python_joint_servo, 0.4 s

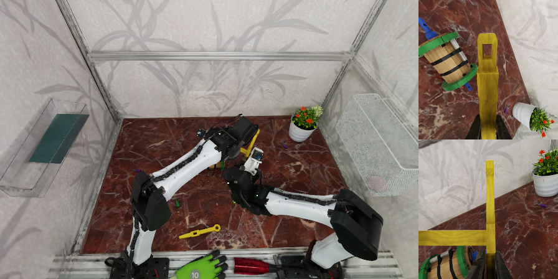R joints 54 90 50 10 64 46, 339 -87 192, 95 -21 -22, -27 -91 -30, 10. L joints -49 114 114 -59 -31 -106, 385 -6 236, 68 0 -73, 67 -41 63, 16. Camera -124 66 885, 63 -1 -78, -1 -100 1
right.servo_j([0.943, 1.579, 0.870, 0.182, 1.119, 0.807])
right.gripper.move(0.010)
left.servo_j([-0.853, 1.994, 1.993, -1.023, -0.544, -1.846])
left.gripper.move(0.016)

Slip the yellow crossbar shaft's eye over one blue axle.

right.servo_j([0.943, 1.586, 0.872, 0.155, 1.116, 0.822])
right.gripper.move(0.000)
left.servo_j([-0.852, 1.999, 2.008, -1.029, -0.538, -1.852])
left.gripper.move(0.034)
